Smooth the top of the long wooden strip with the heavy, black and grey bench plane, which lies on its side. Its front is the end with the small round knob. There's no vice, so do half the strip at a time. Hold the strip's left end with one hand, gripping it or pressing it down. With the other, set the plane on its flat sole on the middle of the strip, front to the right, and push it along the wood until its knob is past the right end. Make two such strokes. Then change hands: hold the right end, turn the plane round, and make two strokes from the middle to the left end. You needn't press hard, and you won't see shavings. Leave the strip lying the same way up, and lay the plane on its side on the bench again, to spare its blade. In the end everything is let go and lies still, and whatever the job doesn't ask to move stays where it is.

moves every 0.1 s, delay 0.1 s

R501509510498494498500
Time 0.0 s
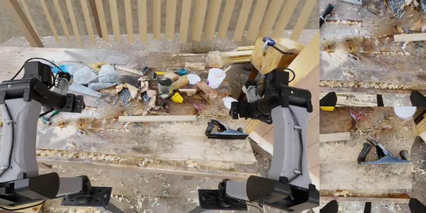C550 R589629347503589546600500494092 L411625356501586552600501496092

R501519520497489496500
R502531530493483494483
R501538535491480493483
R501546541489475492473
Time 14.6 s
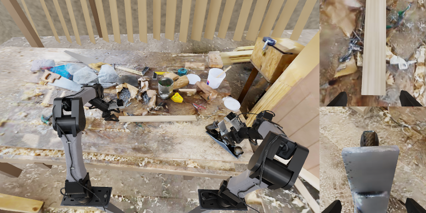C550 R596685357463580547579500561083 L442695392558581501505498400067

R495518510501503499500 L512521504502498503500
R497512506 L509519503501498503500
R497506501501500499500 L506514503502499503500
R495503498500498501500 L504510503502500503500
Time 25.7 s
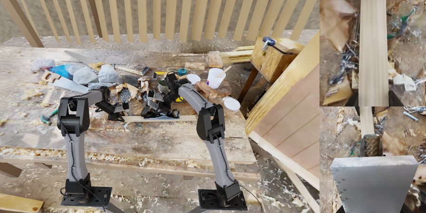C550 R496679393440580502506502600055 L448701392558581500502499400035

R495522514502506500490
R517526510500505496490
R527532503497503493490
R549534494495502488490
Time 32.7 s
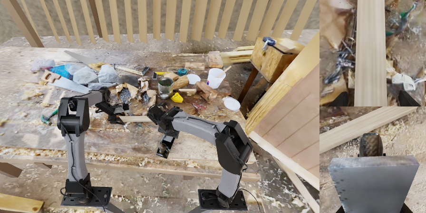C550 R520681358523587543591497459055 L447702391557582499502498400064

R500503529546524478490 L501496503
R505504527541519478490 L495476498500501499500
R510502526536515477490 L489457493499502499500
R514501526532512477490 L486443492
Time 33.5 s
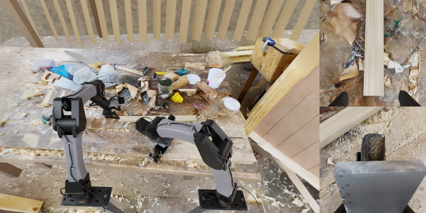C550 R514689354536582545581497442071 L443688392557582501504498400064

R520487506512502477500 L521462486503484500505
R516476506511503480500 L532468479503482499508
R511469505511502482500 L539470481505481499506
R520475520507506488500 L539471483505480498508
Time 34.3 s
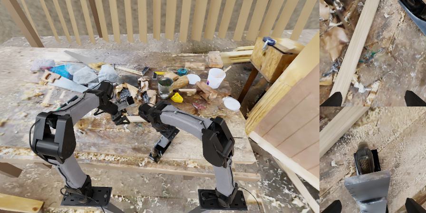C550 R518677358530592525568498427083 L461674375553583517535496406080

R568509570494535517500 L551474474505464496500
R559521561492534517491 L559474465507457496500
R556537555488534517491 L563472462509452494500
R555553547484532513486 L567474461510454493500
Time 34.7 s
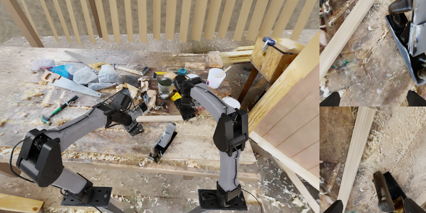C550 R537670379498599512532512406077 L480670358546584529557497418084

R554558542483530511491 L567475462511456492500
R545548532488522503494 L557488479510466492500
R536537523492514496500 L553498495508476493500
R527533513496506487500 L529510512506486496500
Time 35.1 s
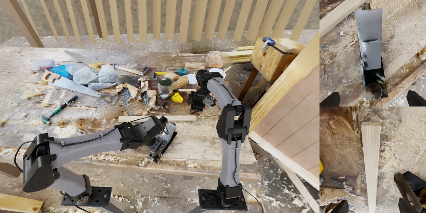C550 R549674391471596506502507400065 L503669338537582543576499435084

R522535508498501480500 L514512520505494498500
R526543506496501477500 L508500518506498496500
R527543506496501477500 L508494514506499496500
R530543506496502477500 L506496511505499497500
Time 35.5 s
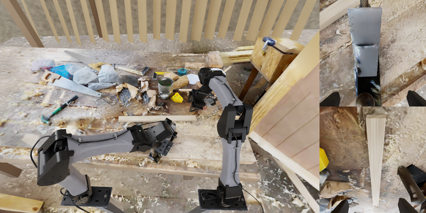C550 R547671392467594507501508400065 L507673340534582545580500441084

R531543507496502477500 L504497509505499498500
R531543507496502477500 L504497509505499498500
R531543507496502477500 L504497509505499498500
R530543507496502477500 L503498508504499499500
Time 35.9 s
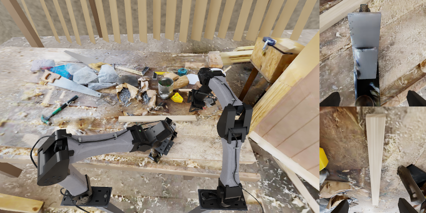C550 R547672392467594507501508400065 L508673340535581546581499441084

R530539506497502478500 L501499506503500500500
R528529506499502480500 L499500504
R527517506502502482500 L499500503
R524509506503502484500
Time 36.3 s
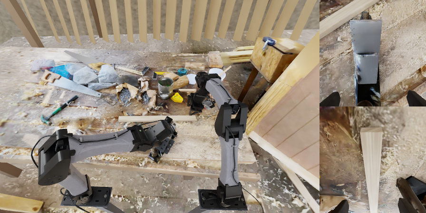C550 R549680393473596502502502400065 L509672342536580549581500441084

R521507504502502486500
R518504503502501489500
R515503501501501491500
R512502501501501493500
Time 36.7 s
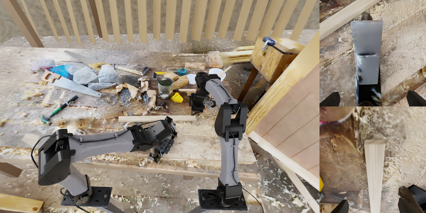C550 R552682394480598503501504400065 L509672342536580549581500441084

R508500501501501495500
R505499500500500497500
R503499500
hold
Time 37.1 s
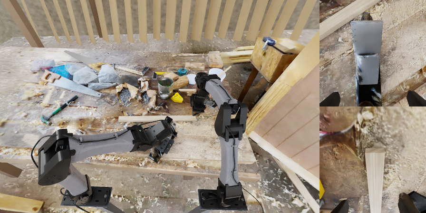C550 R555683394486599504501504400065 L509672342536580549581500441084

R500498499
R499498499
R499498499
hold
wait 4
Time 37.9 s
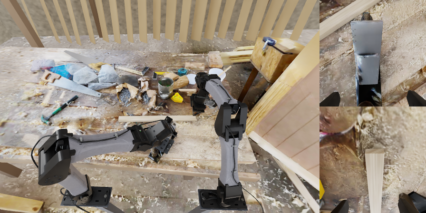C550 R555682394486599504501504400065 L509672342536580549581500441084

hold
hold
hold
R503515503498498500500 L509499508500502498500
R507530505495495500500 L518499516501505496500
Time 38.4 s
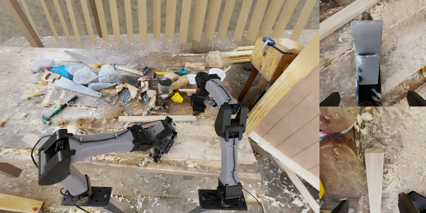C550 R555682394486599503501504400065 L508673343535580549581500441084

R504541506496496500500 L524507527501505495500
R500544506498498500500 L530511533502504493500
R498537506501501501500 L531517531502504493500
R496533506503502501500 L530522527503503494500
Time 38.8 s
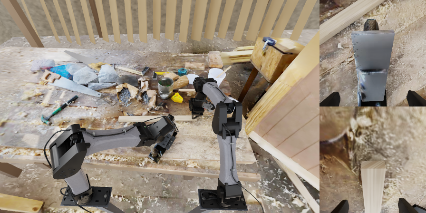C550 R555693394487599497504498400065 L511680351534581548581501441084

R496530505503502501500 L526516520502503494500
R497527502 L522510516502502494500
R498520502501502501500 L518500511502501494500
R498514502 L515496508502501495500
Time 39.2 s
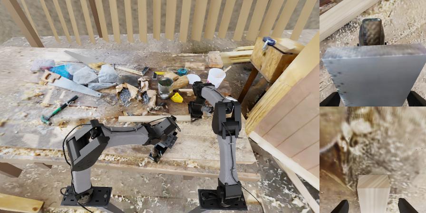C550 R555700394487599498504498400065 L515690356533581548581502441084

R499507501 L509496505501500496500
R499503499500501501500 L504498504501499497500
R499503498 L504498504501499497460
R499503498 L504498503501499497460
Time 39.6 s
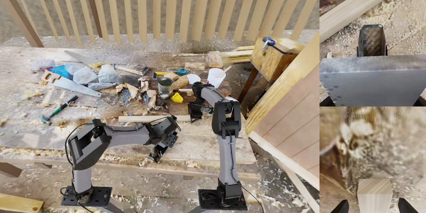C550 R555701394487599498504499400065 L516690357533581548581502441076

R499503498 L505498502501499497460
R499503498 L504498503501499498460
R499503498 L503498503501499498460
R499503498 L503498503501499498460
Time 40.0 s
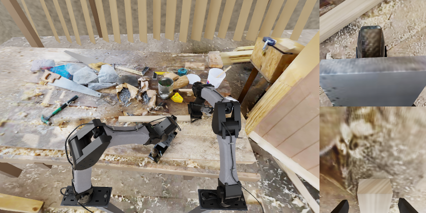C550 R555701394487599498504499400065 L516690357534581548581501441055

R500503498 L505480506504498496490
R500502499 L507461510506498494490
L510446513508497492490
R500499502 L514430516510497489490
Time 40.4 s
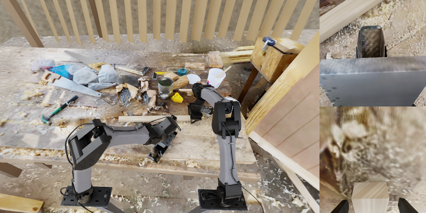C550 R555703393487599497504497400065 L516690357534581548581501441055

R500498502 L518424518512498487490
R500498501 L523417521514498483490
R500498501 L525423522515498482490
R500498501 L527430522515499481490
